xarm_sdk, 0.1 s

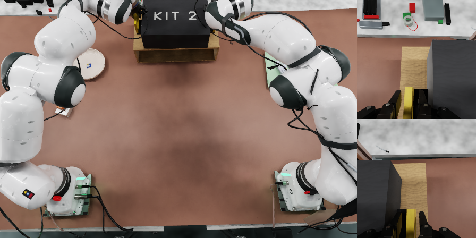R 794 -175 201, 40 2 -92, 3 -100 -1, 29. L 796 217 202, 43 0 -90, 1 -100 0, 29. Camera -57 17 1048, 33 0 -94, -2 -100 0
right.set_servo_cartesian([794.0, -174.7, 201.2, -179.2, -23.7, 1.4])
right.set_gripper_position(276)
left.set_servo_cartesian([796.5, 216.7, 202.0, 179.9, -25.4, 0.8])
left.set_gripper_position(275)

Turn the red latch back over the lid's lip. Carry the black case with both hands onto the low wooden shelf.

right.set_servo_cartesian([786.2, -177.3, 215.6, -179.3, -23.3, 1.3])
right.set_gripper_position(272)
left.set_servo_cartesian([787.9, 217.2, 215.3, 180.0, -25.1, 0.7])
left.set_gripper_position(268)
